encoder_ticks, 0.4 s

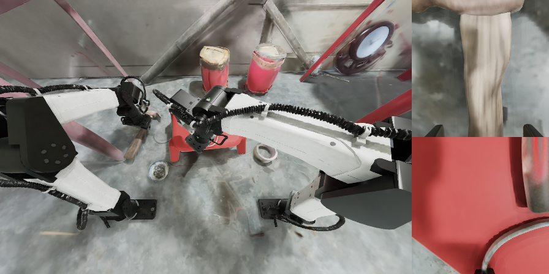R joints 57 109 99 -67 2 7, 232 30 153, 15 15 -98, 75 -66 1, 4. L joints 1 109 75 -47 -9 13, 381 342 49, 15 16 -98, -19 -96 -19, 60. Camera 41 5 564, 47 0 -88, 0 -100 -1
2692,3290,3173,1283,2074,2130,4,2054,3292,2901,1518,1941,2197,60

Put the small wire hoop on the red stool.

2692,3289,3169,1289,2074,2130,0,2060,3308,2875,1565,1943,2204,60
